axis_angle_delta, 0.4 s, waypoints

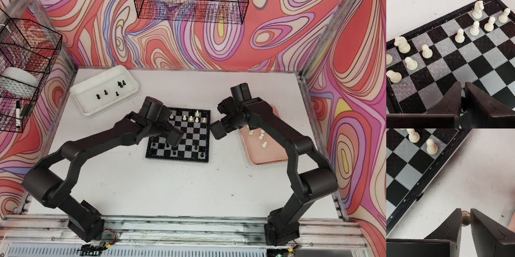R 384 -150 88, 37 25 -89, 56 -83 0, 6. L 368 76 90, 55 -37 -75, -56 -83 0, 2. Camera -92 -19 848, 51 0 -86, 3 -100 2

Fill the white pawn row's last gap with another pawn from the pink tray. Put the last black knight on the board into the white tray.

right position: 3.7 11.6 0.3; rotation: 0.01 -0.02 1.00 16.1; gripper: 0.0
left position: 8.9 10.5 0.0; rotation: 0.01 0.02 1.00 13.6; gripper: 0.0
